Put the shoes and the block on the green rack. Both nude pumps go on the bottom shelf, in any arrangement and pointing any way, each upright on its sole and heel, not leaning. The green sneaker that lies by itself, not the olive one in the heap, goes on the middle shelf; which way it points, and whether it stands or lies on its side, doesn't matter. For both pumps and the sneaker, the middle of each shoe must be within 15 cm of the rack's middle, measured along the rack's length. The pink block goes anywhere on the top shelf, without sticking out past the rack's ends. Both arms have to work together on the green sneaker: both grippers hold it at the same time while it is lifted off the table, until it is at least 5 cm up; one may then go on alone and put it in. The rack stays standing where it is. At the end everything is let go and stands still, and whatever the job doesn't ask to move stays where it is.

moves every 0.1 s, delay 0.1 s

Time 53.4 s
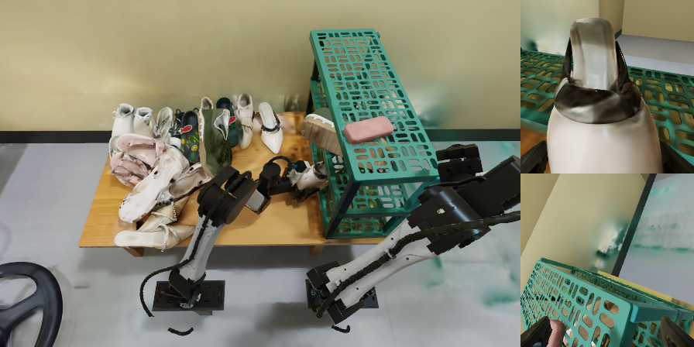C558 R605625336550545574537567435093 L552725384595518527528498404090

L531512478500519501490
L532515487500511502490
L531518492499505504490
L524516494499504506490
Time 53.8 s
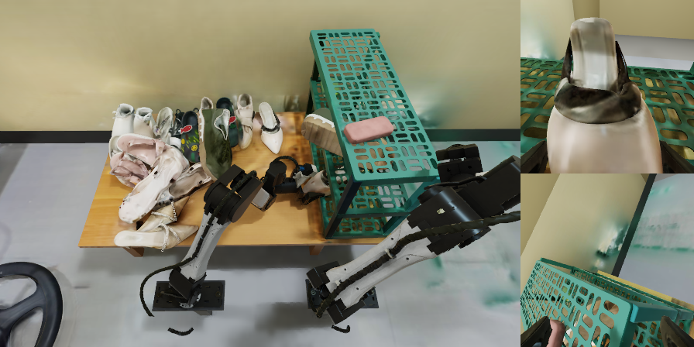C558 R605625336550545574537567435093 L559729381598518513514498401090

L518512498499502508490
L511504500500502507490
L508498499501502506490
L505499498500501505490
